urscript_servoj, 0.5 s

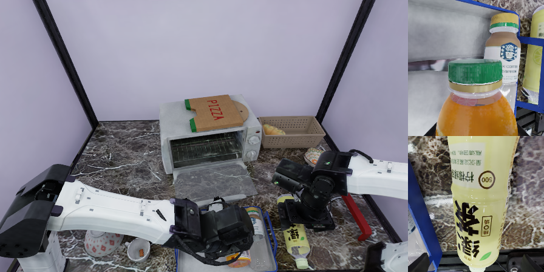R joints 55 77 53 -67 1 57, 124 -239 88, 0 -1 -100, -9 -100 1, 85. L joints -84 108 76 -27 -14 -86, 90 -57 82, 29 -46 -84, 4 -87 49, 61. Camera -159 22 684, 75 0 -66, -2 -100 -2
servoj([0.9518, 1.3392, 0.9246, -1.1741, 0.0185, 0.9935]) # right
rq_move(31) # right
servoj([-1.4690, 1.8875, 1.3270, -0.4785, -0.2487, -1.5057]) # left
rq_move(94) # left

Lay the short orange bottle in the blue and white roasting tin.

servoj([0.9157, 1.3884, 0.8293, -1.0341, -0.0112, 0.9531]) # right
rq_move(28) # right
servoj([-1.4659, 1.9442, 1.2624, -0.3400, -0.2893, -1.4941]) # left
rq_move(201) # left
